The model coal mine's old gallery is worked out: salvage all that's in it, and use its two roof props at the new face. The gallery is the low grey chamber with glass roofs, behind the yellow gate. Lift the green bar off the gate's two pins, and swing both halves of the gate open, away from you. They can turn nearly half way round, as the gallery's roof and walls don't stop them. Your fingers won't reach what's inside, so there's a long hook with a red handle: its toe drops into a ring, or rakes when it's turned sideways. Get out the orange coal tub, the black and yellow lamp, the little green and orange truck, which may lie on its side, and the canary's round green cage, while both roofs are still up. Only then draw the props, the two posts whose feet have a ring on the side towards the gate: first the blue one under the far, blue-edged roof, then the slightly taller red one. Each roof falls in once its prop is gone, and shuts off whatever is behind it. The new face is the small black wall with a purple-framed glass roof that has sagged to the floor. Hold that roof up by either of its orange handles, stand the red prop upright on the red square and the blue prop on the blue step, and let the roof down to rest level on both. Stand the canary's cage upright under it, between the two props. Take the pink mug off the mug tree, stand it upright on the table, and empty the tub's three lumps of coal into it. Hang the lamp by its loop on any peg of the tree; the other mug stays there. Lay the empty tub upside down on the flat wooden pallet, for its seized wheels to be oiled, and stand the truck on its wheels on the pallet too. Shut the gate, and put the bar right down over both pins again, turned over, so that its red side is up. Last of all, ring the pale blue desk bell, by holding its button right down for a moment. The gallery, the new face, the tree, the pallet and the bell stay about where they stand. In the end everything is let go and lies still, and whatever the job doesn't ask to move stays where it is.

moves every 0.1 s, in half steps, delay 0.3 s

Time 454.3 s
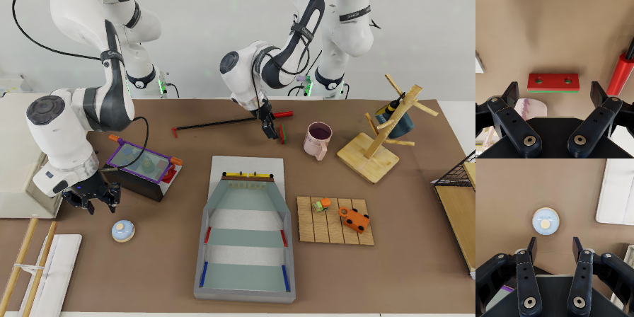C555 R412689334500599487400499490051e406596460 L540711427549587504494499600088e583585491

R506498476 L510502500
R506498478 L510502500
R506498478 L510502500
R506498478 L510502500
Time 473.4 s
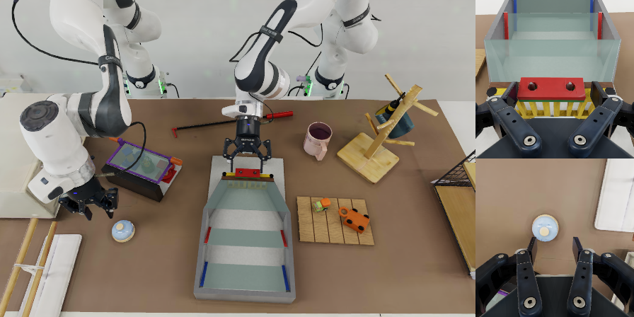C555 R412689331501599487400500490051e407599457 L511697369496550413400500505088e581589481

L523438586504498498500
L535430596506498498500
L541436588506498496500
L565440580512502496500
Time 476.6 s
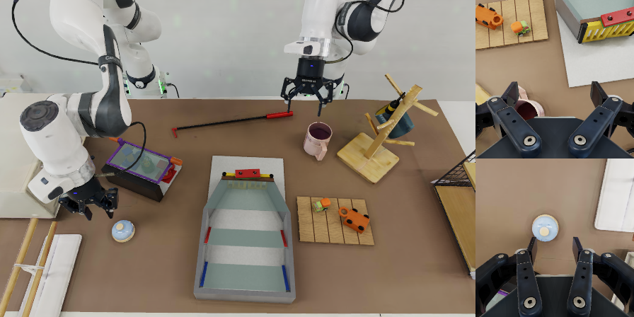C555 R412689331501599487400500490051e407599457 L554670404493583445402504519088e635587525

L498500526508506508500
L498500526508506508500
L496500526508506508500
L496500526508506508500
L498500524506504506500
L500500522504504506500
L500500520504504504500
L500500518504504504500
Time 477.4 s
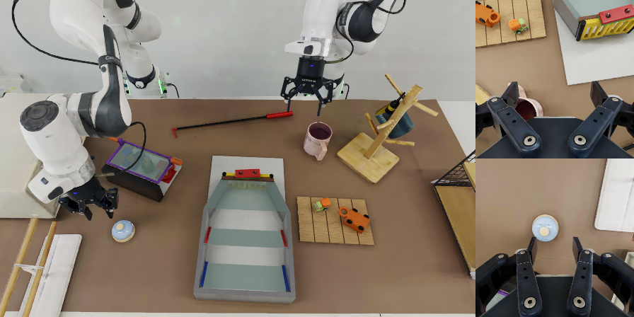C555 R412689331501599487400500490051e407599457 L554670405491584446402502520088e636587525

L500500516504504504500
L498500516504504504500
L498500516504504504500
L498500516504504504500
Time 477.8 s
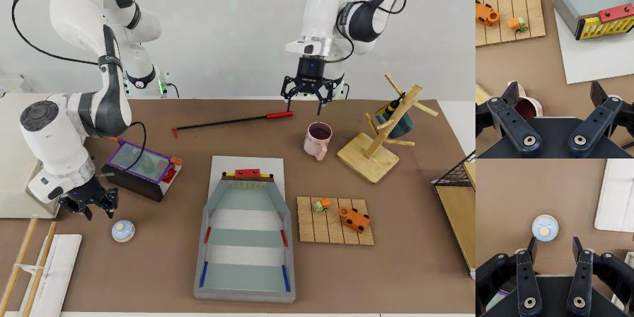C555 R412689331501599487400500490051e407599457 L554670405491584446402502520088e637587525

L500500516504504504500
L500500516504502504500
L500500514504502504500
L500498512
L500498512
L500500512
L500500510
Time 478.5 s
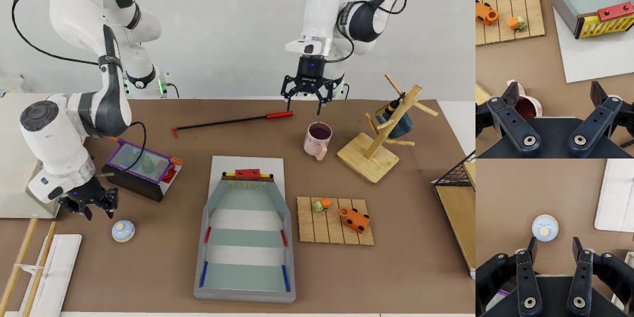C555 R412689331501599487400500490051e407599457 L554670406490584447402502520088e637587525

L500500510
L500500510
R504510502500502500460 L500500510
R508522502500502500460 L500500510
R514538504500502500460 L500500510
R518548502500502500464 L500498508
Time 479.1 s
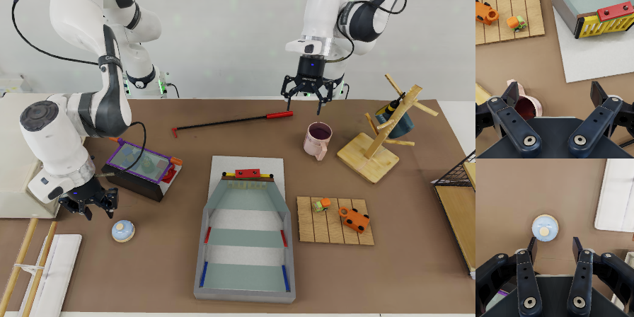C555 R412690331501599487401500490044e407599457 L554670406490584447402501521088e638588525

R522556502500502500478 L500498504
R522560500500502500490
R522560500
R522560498
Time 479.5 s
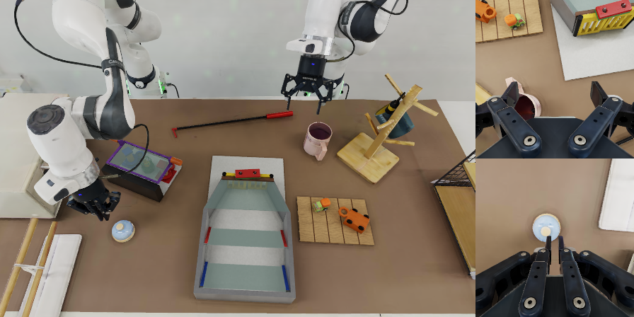C555 R414695332501599487401500490003e407599456 L554670407489585448402500521088e639588525

R516542498
R510526496
R504518494
R502520494
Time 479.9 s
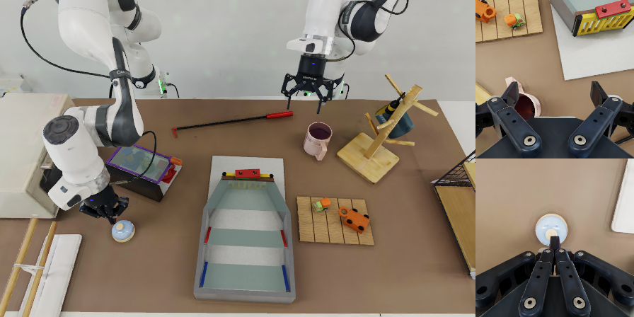C555 R417703333501599487401500490001e408600455 L554670408489585448402500521088e639588526

R502528494
R502536494
R502534494
R504532492
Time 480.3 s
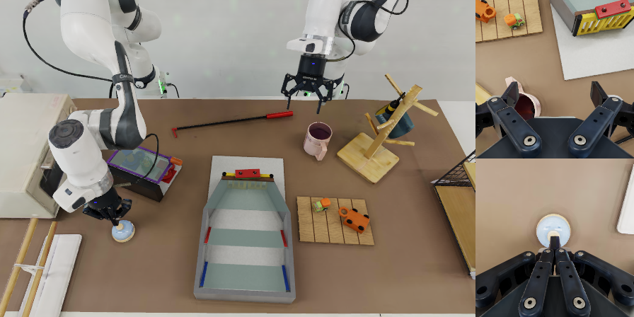C555 R417705333501599487401500490001e409601454 L554670408489585448402500521088e639588526

R504526492
R504522492
R504522494
R504526494
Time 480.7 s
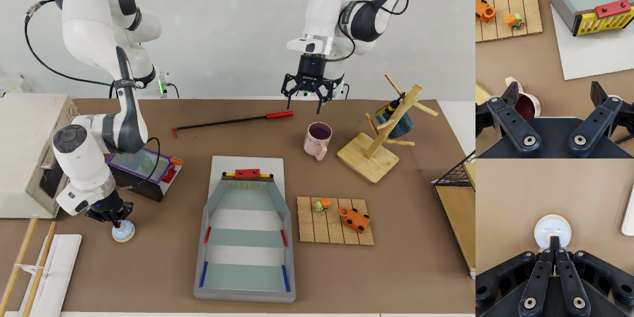C555 R417709333501599487401499490001e409602453 L554670408489585448402500521088e639588526

R504528494
R504524494
R504524494
R504524494
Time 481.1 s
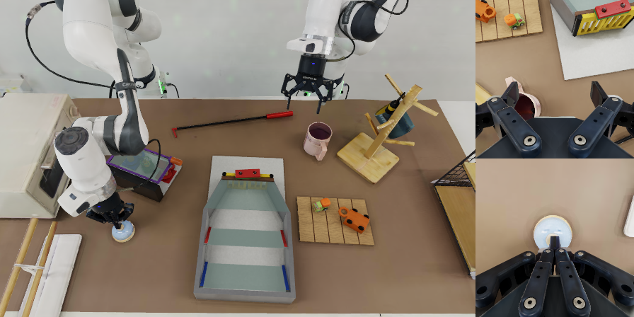C555 R417710333501599487401499490001e409603453 L554670408489585448402500521088e639588526

R504524494
R504524494
R504524494
R504524494
R504524494
R504524494
R504524494
R504524494
R504524494
R504524494
R504524494
R504526494
R504528494
R504532494
R504536494
R504536494
R504534494
R504534494
R504534494
R504534494
R504534494
R504534494
R504534494
R504534494
R504534494
R504534494
R504534494
R504514494500502498540
R504492494500502498540
R502462494500502498540
R502432496500502498538
R492400498500502498526
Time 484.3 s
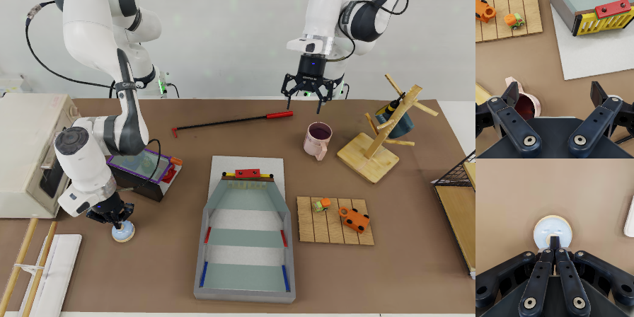C555 R417710333501599486401499490018e409602453 L554670408489585448402500521088e639588526

R482378504502502500515
R464366508
R448364510
R456404508
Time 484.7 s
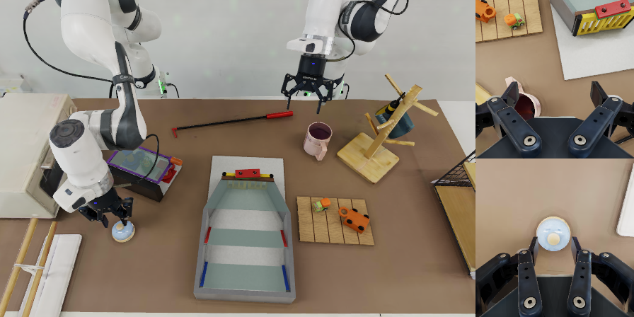C555 R417700332501599485401500490050e408600456 L554670408489585448402500521088e639588526

R470446504
R486482500
R494500498
R496504498
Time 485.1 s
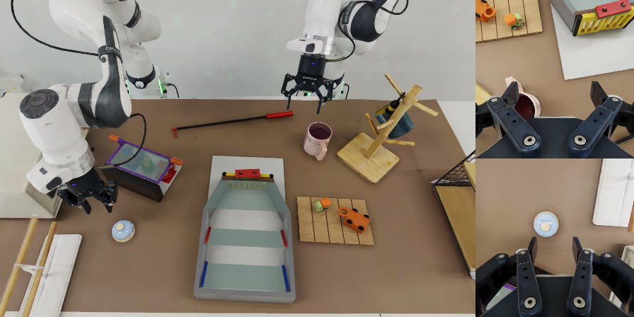C555 R411683333501599485400500492050e406596461 L554670408489585448402500521088e639588526

R496504496
R496504496
R496504496
R496504496
R496502496
R496502494
R496500492
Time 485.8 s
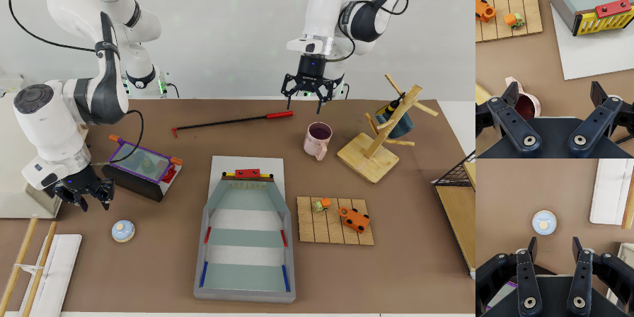C555 R411683334501599485400500491050e406595461 L554670407489585448402500521088e639588526

R496498492
R496498492
R496496492
R498498494
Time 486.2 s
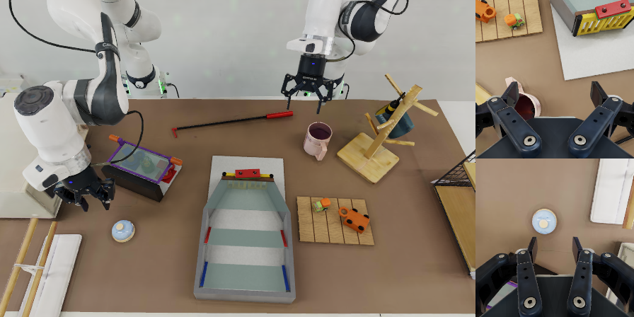C555 R411683334501599486400500491050e406595461 L554670407489585448402500521088e639588526

R498500494
R500500496
hold
hold
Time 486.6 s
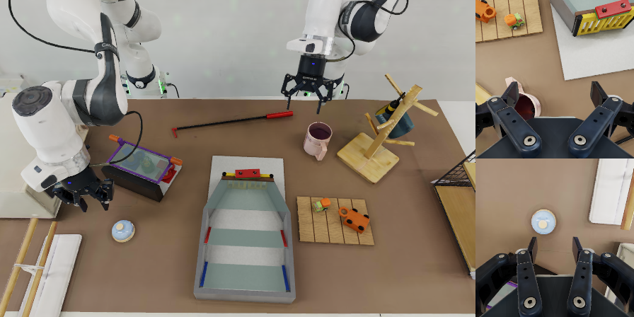C555 R411683333501599486400499491050e406596461 L554670407489585448402500521088e639588526

hold
hold
hold
hold
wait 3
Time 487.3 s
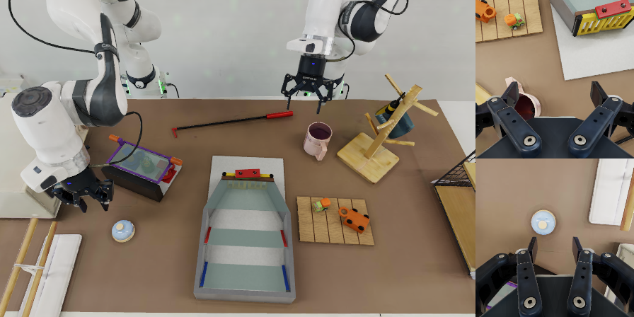C555 R411683333501599486400499491050e406596460 L554670407489585448402500521088e639588526

hold
hold
hold
hold
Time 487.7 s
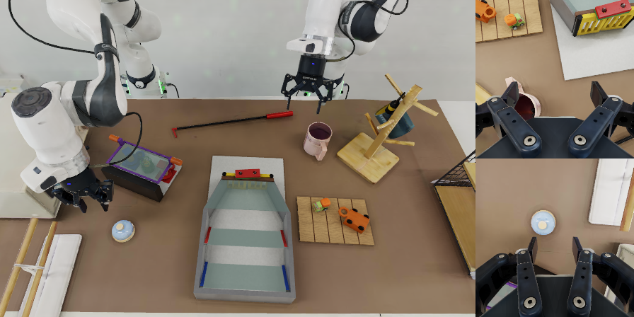C555 R411683333501599486400499490050e406596460 L554670407489585448402500521088e639588526

done
